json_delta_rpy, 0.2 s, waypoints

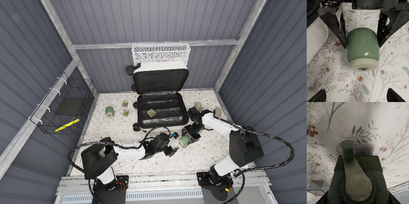R 221 -169 68, -16 33 -93, -88 -47 -2, 62. L 189 -81 86, 35 -73 -59, -90 -44 1, 78. Camera -124 49 873, 65 -1 -76, -4 -100 -2

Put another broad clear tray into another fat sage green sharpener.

{"right": {"position": {"x": 5.9, "y": -0.1, "z": -10.6}, "rotation": {"roll": -0.6, "pitch": 0.2, "yaw": -0.5}, "grip": 0.55}, "left": {"position": {"x": -6.7, "y": 12.7, "z": -6.1}, "rotation": {"roll": 1.9, "pitch": 1.4, "yaw": 0.0}, "grip": 0.85}}
